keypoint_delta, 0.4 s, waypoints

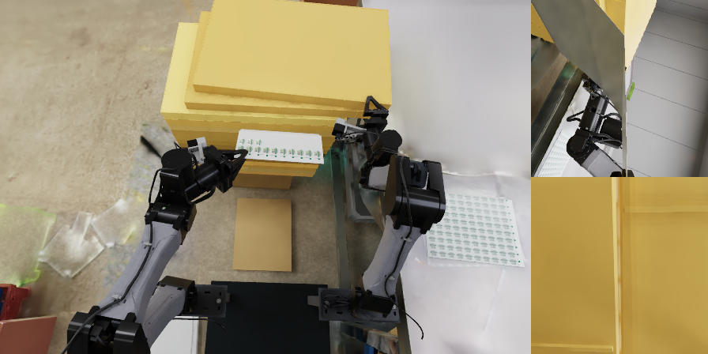R 312 787 533, -6 6 100, 1 -100 6, 81. L -53 658 316, 72 27 64, 3 -93 37, 2. Camera 916, 0 93 36, 100 0 0

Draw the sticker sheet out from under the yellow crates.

R500509501502512498500491501 L499498504496496505497488510
